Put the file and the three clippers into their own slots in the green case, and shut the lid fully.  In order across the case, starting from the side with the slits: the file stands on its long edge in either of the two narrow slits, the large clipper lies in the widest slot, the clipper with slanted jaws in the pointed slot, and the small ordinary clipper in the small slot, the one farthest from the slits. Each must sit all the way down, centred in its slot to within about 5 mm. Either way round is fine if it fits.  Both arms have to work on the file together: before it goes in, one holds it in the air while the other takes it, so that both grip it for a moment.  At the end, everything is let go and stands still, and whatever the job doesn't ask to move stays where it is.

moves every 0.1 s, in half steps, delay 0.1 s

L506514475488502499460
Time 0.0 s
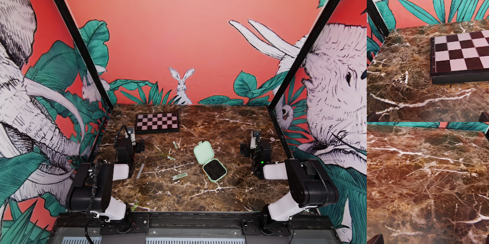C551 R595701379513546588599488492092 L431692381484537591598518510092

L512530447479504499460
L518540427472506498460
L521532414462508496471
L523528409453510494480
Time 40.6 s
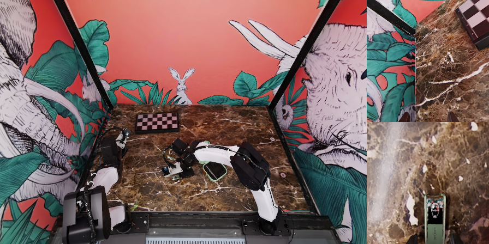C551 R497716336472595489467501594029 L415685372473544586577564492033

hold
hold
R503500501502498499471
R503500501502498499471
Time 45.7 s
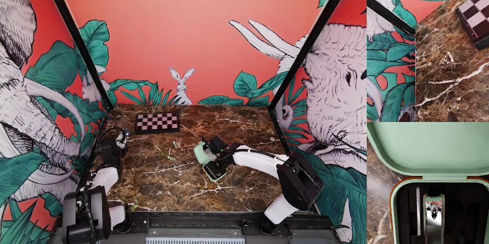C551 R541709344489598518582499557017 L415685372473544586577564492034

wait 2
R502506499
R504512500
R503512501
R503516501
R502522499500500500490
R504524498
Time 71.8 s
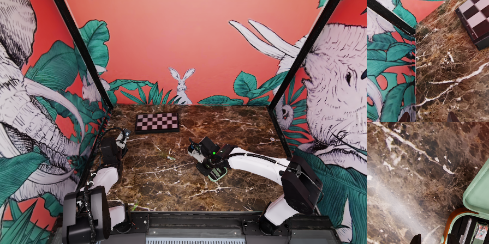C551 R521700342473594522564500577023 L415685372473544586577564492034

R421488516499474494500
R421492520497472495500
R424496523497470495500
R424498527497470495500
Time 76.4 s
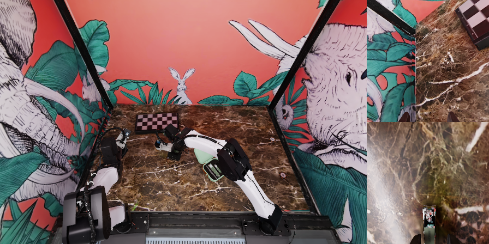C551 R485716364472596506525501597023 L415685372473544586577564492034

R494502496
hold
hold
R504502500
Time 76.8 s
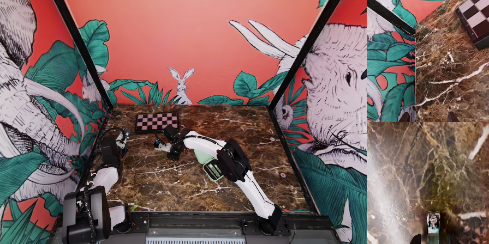C551 R484716363471595507526501597023 L415685372473544586577564492034

R504502500
R504504500
R504502500
R504502500
R504502500
R504502500
R504502500
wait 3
R502500499499498498477
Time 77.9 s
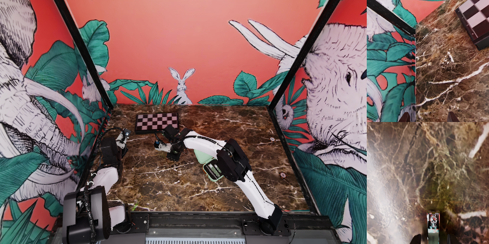C551 R484716363471596507526501597023 L415685372473544586577564492034

R502500499499498498477
R502500499499500498490
R500500500499500498490
R500500500499500498490
R504468498
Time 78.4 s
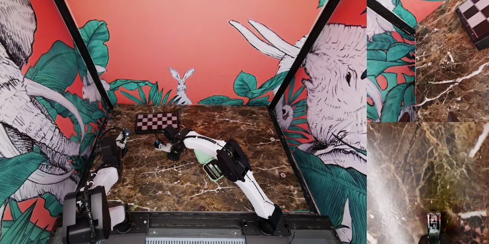C551 R484716363472596507526501597010 L415685372473544586577564492034

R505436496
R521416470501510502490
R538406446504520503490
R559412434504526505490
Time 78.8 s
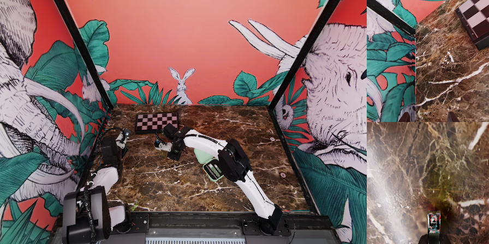C551 R487713360475597505528502596010 L415685372473544586577564492034

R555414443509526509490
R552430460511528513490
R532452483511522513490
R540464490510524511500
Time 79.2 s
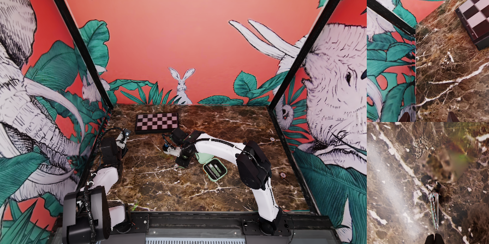C551 R499705349478597506538503592000 L415685372473544586577564492034

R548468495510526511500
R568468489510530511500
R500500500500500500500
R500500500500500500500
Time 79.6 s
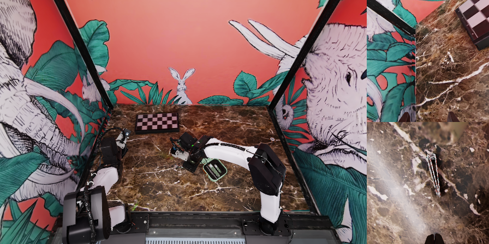C551 R508705344480598508547502588000 L415685372473544586577564492034

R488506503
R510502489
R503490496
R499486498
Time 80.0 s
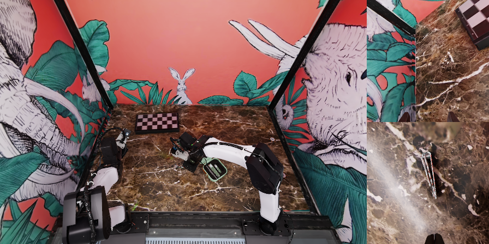C551 R508707345482598507547502588000 L415685372473544586577564492034

R499486498
R474492510506488508524
R450496522508476512524
R449496522508478512517
R438504528510474515500
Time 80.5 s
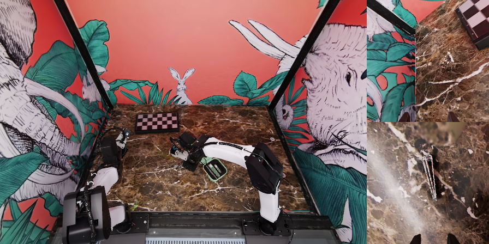C551 R507706346481598508543501590023 L415685372473544586577564492034

R441512524507472514500
R442512523505472515500
R445514520504476513500
R453516514503482512500
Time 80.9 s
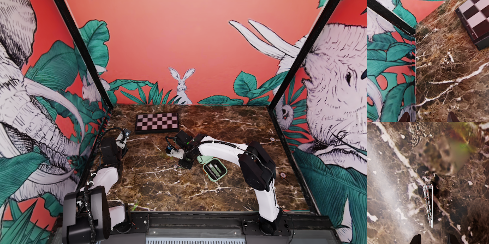C551 R501709350476597508533500594023 L415685372473544586577564492034

R458516509503486512500
R463514507503488510500
R467512505503490510500
R470514503502492508500
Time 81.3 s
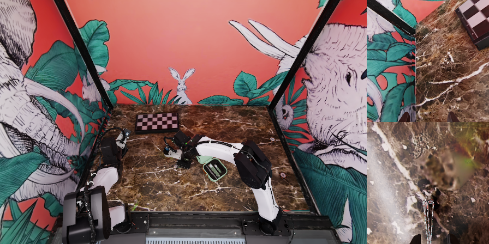C551 R498712351474596508527499596023 L415685372473544586577564492034

R470516503500494509500
R472518502499496507500
R474518501499496507500
R476512501499496507500
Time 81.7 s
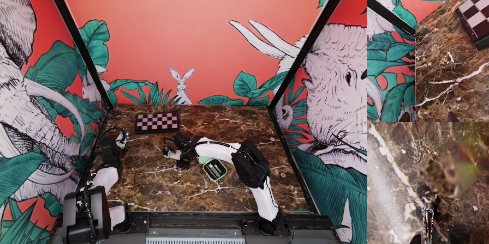C551 R497714351474596508527499596023 L415685372473544586577564492034

R478506500499496507500
R479502499499496507500
R479504499499496507500
R481504498499496507500
R481504498498496505500
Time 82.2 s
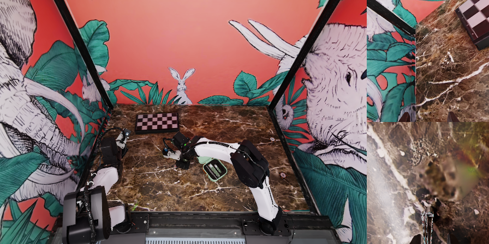C551 R496714352473596508526499596023 L415685372473544586577564492034

R483504497
R488502499
R491496500
R495494503
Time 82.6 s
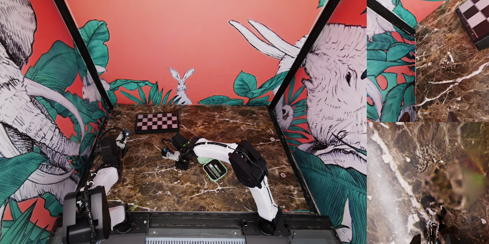C551 R494715351472596507525501597023 L415685372473544586577564492034

R497494504
hold
hold
hold
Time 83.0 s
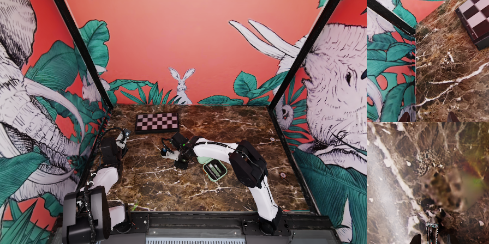C551 R494715351471595507525501597023 L415685372473544586577564492034

hold
R503504501
R501508502501502497500
R501510502
R502514504
R503512507
R506510508
R507506510
R508504512
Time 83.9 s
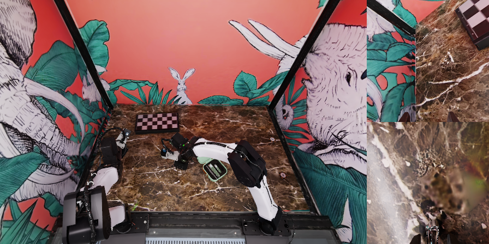C551 R494716351471595507525501597023 L415685372473544586577564492034

R509502514
R510500515
R510498515
R511500513
R513500514
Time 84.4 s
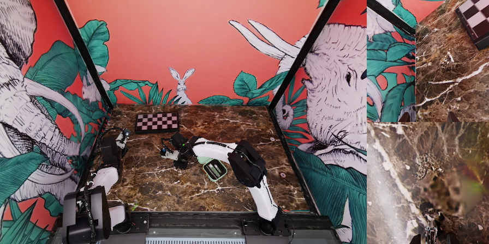C551 R493715352470595507524500597023 L415685372473544586577564492034

R516502515
R519502516
R519506516497504495500
R519508513497504495500
